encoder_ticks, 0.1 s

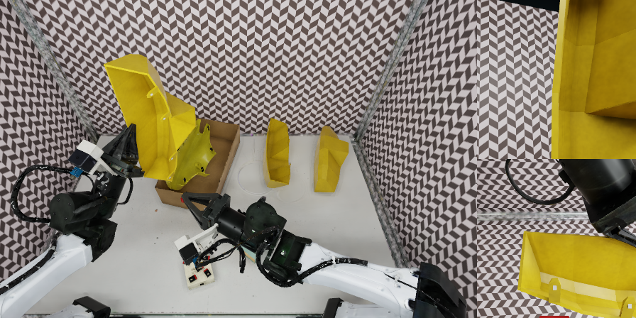R joints 60 68 44 29 0 -91, 206 54 347, 50 86 7, -5 -6 100, 13. L joints -22 61 38 64 6 2, 299 168 470, 67 -38 64, -43 -90 -9, 3. Camera -117 -60 870, 64 1 -77, 0 -100 0
2732,2823,2552,2374,2050,1010,13,1794,2745,2478,2778,2120,2074,3

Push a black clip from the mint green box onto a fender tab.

2744,2852,2567,2387,2063,1009,0,1794,2745,2478,2778,2120,2074,0
